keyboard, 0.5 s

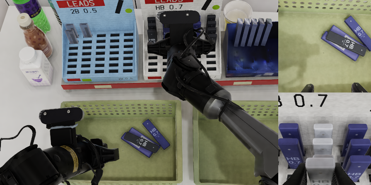R 24 718 508, 3 58 81, 100 -1 -3, 19. L -158 697 230, 21 88 43, 98 -21 -4, 30. Camera 879, -9 89 45, 99 10 0

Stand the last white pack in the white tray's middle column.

R> f7 w1 x7 L> x1
